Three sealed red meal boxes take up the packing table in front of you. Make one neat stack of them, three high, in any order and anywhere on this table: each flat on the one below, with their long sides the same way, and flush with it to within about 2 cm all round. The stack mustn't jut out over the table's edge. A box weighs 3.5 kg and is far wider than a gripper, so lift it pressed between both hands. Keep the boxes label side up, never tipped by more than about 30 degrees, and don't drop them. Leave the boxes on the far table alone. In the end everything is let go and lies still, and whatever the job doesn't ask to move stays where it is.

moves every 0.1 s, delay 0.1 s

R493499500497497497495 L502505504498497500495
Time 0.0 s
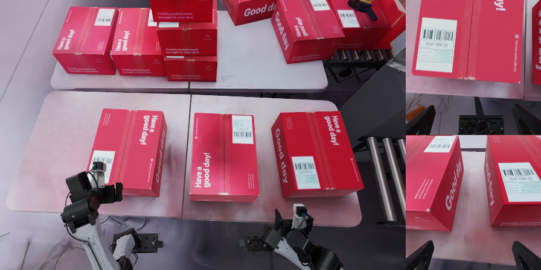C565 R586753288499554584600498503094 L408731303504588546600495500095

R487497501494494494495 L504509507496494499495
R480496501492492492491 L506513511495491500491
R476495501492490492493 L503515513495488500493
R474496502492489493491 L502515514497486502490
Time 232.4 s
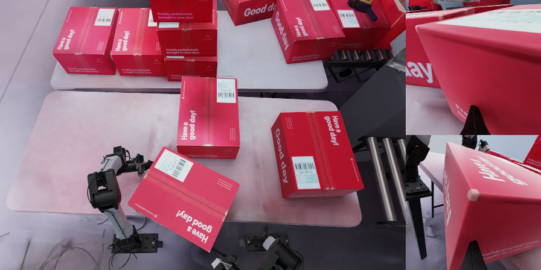C565 R508783250435518574567469567000 L440787346596524514512507401000

R494500490497499502500 L545490473483511488500
R494500490497499502500 L544490472483510488500
R494501491 L544490472483510488500
R494500490 L545490471482510488500
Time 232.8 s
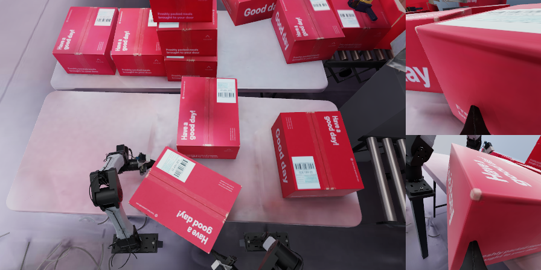C565 R508783249434518573567469568000 L443787347596524511509508401000

R494500491 L546490471482511488500
R494501491 L546490471482511488500
R494501492499500501500 L545490470481510488500
R495502493 L544490469481510488500
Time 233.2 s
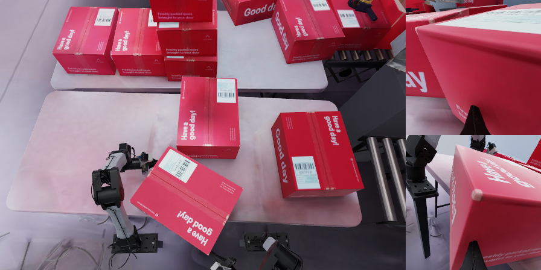C565 R507783247433518572566469569000 L446787347597524508506508401000

R495501493 L544491469481510489500
R495501493 L545491469481511489500
R495502493 L545491468481511489500
R495502494 L546491468481511489500
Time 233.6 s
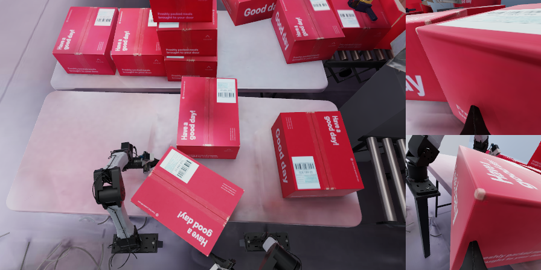C565 R506783245433518572565469569000 L448787348597524506504508400000

R495502494499501500500 L545491467481511489500
R495501495 L543491467481510489500
R496501496 L541491467481509490500
R500500500500500500500 L500500500500500500500
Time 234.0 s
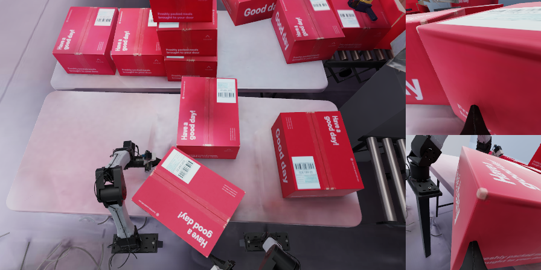C565 R505783244433518572565468569000 L450787349597525503501509400000

L500500500500500500500
hold
L504499496
L504498495497501498500
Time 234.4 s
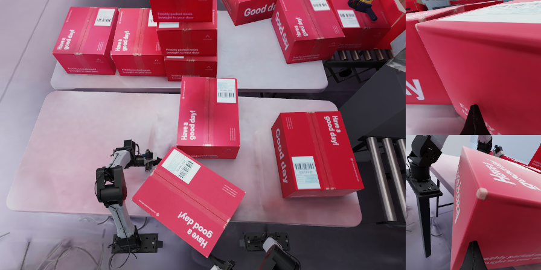C565 R505783244433518572565468569000 L450788350596527503500511401000

L504498494497501497500
L504497494497501497500
L505498493496501497500
L505498492496501497500
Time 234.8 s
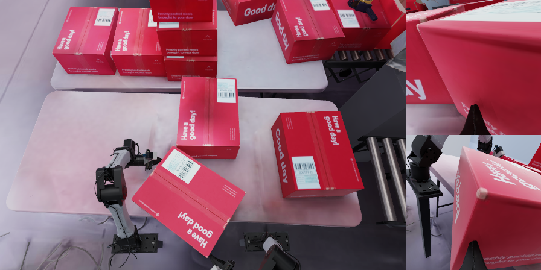C565 R505783244433518572565468569000 L450788350596528504500512401000

L505498492496500496500
R502499498498498501500 L504497490492498494500
R504498497497496503500 L504496488488497491500
R507499494495494505500 L502496485485495490500
R508499490493493506500 L500493486485494488500
R516501487494488505500 L503491485488496489500
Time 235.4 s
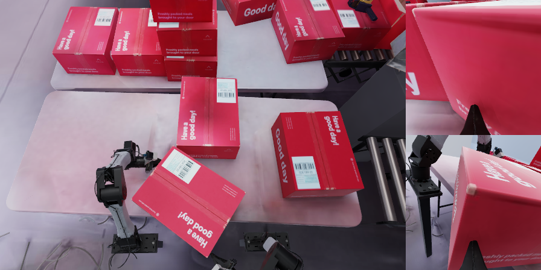C565 R507783245430518570563470571000 L450791348596527504503503400000

R524501488495484504500 L507486486491499490500
R529502491495481503500 L512483486493501491500
R528503492495480502500 L515484483492502492500
R517503494496487502500 L516485481491502492500
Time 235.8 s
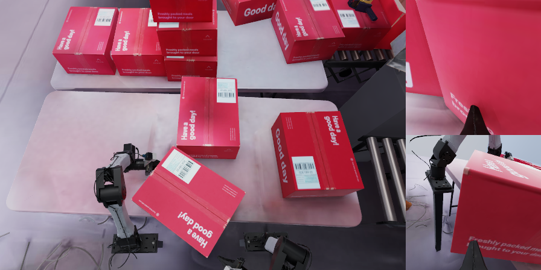C565 R516784242419518555550472582000 L449792347597526504506496400000

R507502494497494502500 L519486478490503492500
R500501495497499501500 L522486475489504492500
R499501496 L525487472488506491500
R499500496 L526487471488506491500
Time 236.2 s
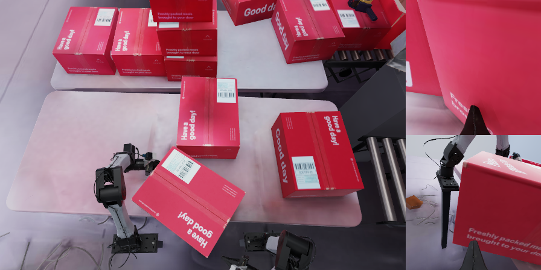C565 R519784241414518549543474586000 L449792347597526505506495400000

R499500496 L527487470487506491500
R499500496 L529487469486506490500
R499500496 L531487468485507490500
R499500496 L532487467485507490500
R499500496 L533487466485507490500
R499500496 L535487465485508490500
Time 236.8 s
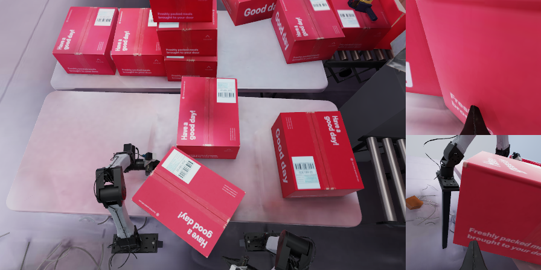C565 R519784241414518549544474586000 L449792347597525505506496400000

R499500497 L536488464485508489500
R499499497 L538488463484509489500
R500499497 L539487462484509489500
R500499498 L541488461484510489500
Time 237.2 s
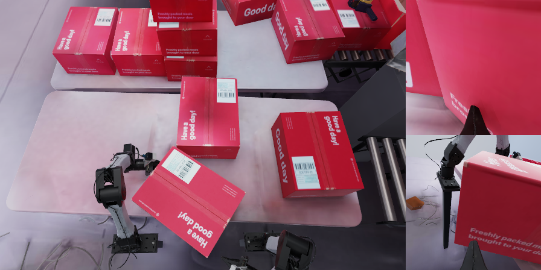C565 R519784241414518548544476587000 L449792347597525505506495400000

R500499498 L542488460484510489500
L543488459483511489500
L544488459483511489500
L544488458483511489500
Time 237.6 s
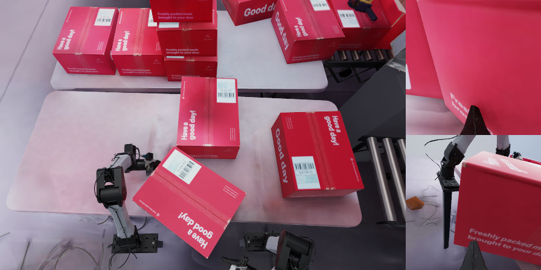C565 R519784241414518548544476587000 L450792347597524504505496400000

L543488458483511489500
L542488458483510489500
L542488458483511489500
L542488458483511490500
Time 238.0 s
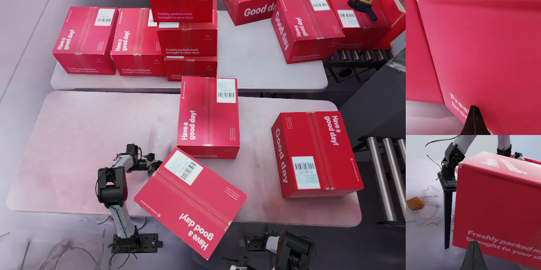C565 R519784240414518548544476587000 L453792346597523503504496400000

L542488457483511490500
L542488457482511489500
L541488457482511490500
L541488457483511490500
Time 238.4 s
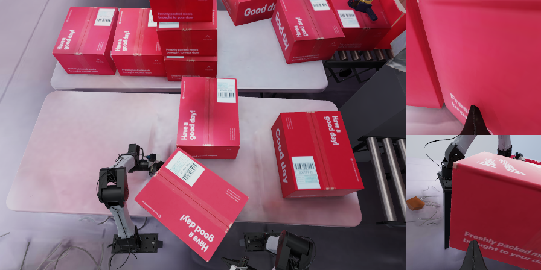C565 R519784240414518548544476587000 L455792345597523501502497400000

L541487456482511490500
L540487456483511490500
L540487456483512490500
L540487455483512490500
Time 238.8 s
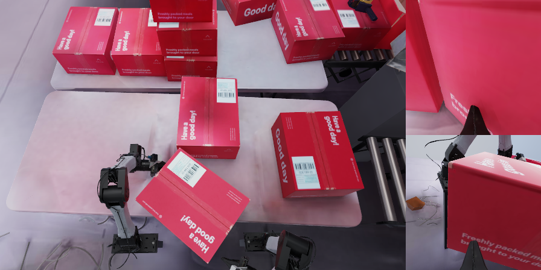C565 R519784240414518548544476587000 L456792345597522500501496400000

L540487455483512491500
L540487455482512490500
L539487455482512490500
L538487456482511490500
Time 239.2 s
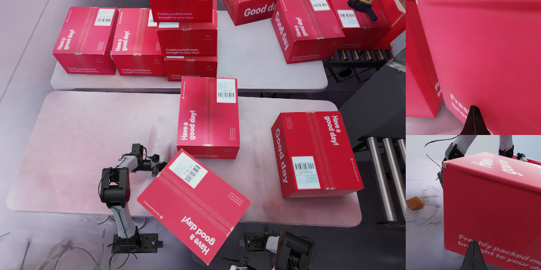C565 R519784240414518548543476587000 L458792344597523498498498400000

L536488456481510490500
L534488457481510490500
L532488457481509490500
L532487457481509491500
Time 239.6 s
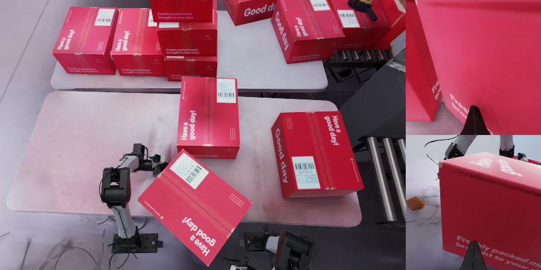C565 R519784240414518548544476587000 L460792344597522496497498400000

L532488457481509491500
L532488457481510491500
L532487457481510491500
L532487457481510491500
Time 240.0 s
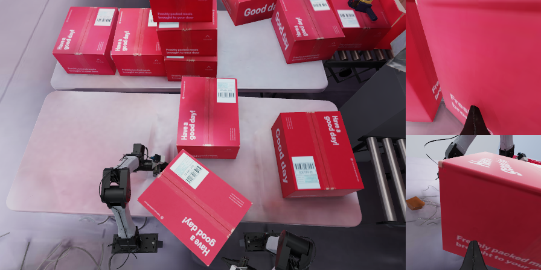C565 R519784240414518548544476587000 L460792344597523497497498400000

L532488458480509490500
L532488458480509490500
L531488458480509490500
R495500501500503501500 L529488461482509489500
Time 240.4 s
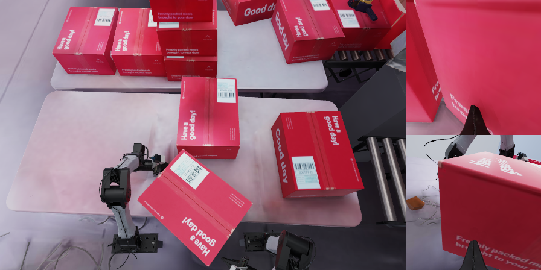C565 R519784240414518548544476587000 L460792344597523496496499400000

R490500503499507501500 L527487465484508489500
R490500503499507501500 L528488465483508489500
R489501505499507502500 L526488467484507489500
R491501505500506502500 L525488469485507489500
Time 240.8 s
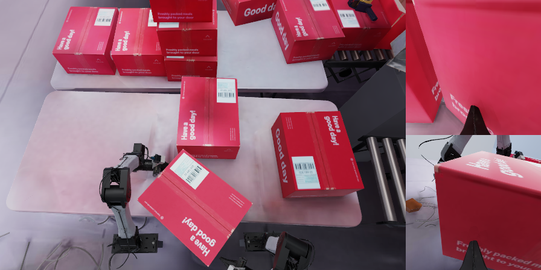C565 R517784241417519552548478585000 L460792344597524496496499400000

R490501505500507502500 L524487471486507488500
R491500503500506502500 L524487472486507488500
R494499502500503502500 L522487474487506488500
R497499503 L521487477488505488500
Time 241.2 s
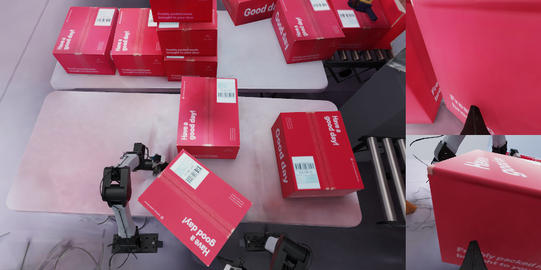C565 R514784242420519557553479582000 L460792344597524495494500400000

R498499503 L519487479489504488500
R499499503 L520487479488504488500
R499499504 L520487478488504488500
R499499504 L520487478488504488500
